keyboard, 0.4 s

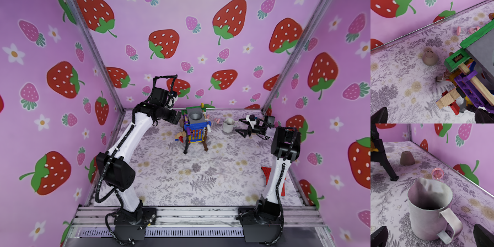R 364 802 650, -87 19 46, 46 -5 89, 93. L -77 594 560, 30 74 61, 88 4 -48, 94. Camera 882, -1 77 64, 100 1 0

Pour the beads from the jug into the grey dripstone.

R> f1 s1 L> a41 f17 s22 i4 e15 l1
